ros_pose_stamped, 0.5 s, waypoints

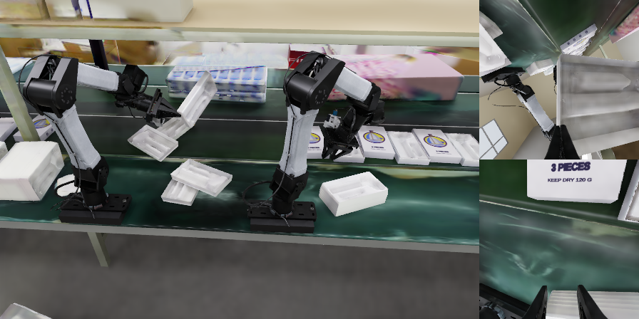R 193 -438 79, 14 31 -94, 17 -94 -28, 32. L 252 65 186, 1 -94 -35, 86 -18 48, 2. Camera -703 -198 710, 80 5 -59, 6 -100 0
right_pose: {position: {x: 0.1931, y: -0.4382, z: 0.0794}, orientation: {x: -0.983, y: -0.073, z: -0.081, w: 0.150}}
right_gripper: {position: 0.0324}
left_pose: {position: {x: 0.2523, y: 0.0653, z: 0.1860}, orientation: {x: 0.714, y: 0.406, z: -0.279, w: 0.498}}
left_gripper: {position: 0.0020}

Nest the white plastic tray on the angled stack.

right_pose: {position: {x: 0.2826, y: -0.2833, z: 0.1071}, orientation: {x: -0.917, y: 0.028, z: -0.278, w: 0.285}}
right_gripper: {position: 0.0432}
left_gripper: {position: 0.0000}
